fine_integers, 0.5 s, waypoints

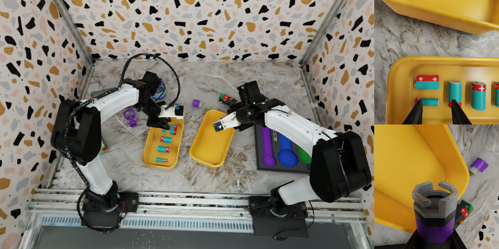R 319 -147 106, 40 29 -87, 77 40 50, 35. L 296 107 92, -4 -46 -89, -100 9 1, 35. Camera -136 0 842, 50 3 -87, 3 -100 -2
31923,-14727,10597,14511,24530,6982,3489,29599,10731,9169,18623,-20257,4479,3493

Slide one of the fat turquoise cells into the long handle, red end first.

31927,-14674,10690,14500,24569,6924,2140,26071,11769,7692,18543,-21270,3521,3444
